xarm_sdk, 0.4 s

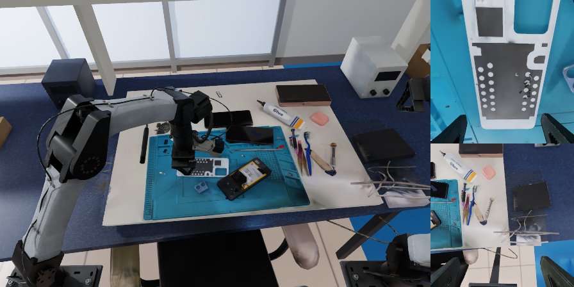R 275 -438 310, 45 2 -89, 2 -100 -1, 92. L 337 97 30, 0 -5 -100, -100 3 0, 84. Camera -157 19 710, 64 -1 -77, -1 -100 0
right.set_servo_cartesian([274.6, -438.5, 310.1, -179.0, -26.9, 0.7])
right.set_gripper_position(850)
left.set_servo_cartesian([336.8, 96.6, 29.6, 180.0, -2.6, -92.0])
left.set_gripper_position(773)

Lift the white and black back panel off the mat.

right.set_servo_cartesian([274.8, -438.4, 310.3, -179.0, -27.0, 0.7])
left.set_servo_cartesian([330.3, 102.5, 16.4, 178.3, -1.4, -91.9])
left.set_gripper_position(774)
